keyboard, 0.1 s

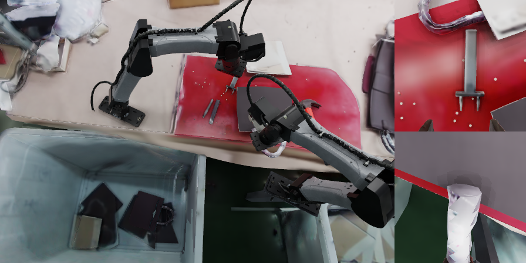R 225 763 208, -3 100 3, 94 1 34, 11. L 126 705 483, 17 93 32, 92 -3 -40, 46. Camera 826, -1 95 32, 100 1 0

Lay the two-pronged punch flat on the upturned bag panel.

R> d1 f2 s3 x11 L> d4 f12 w1 j1
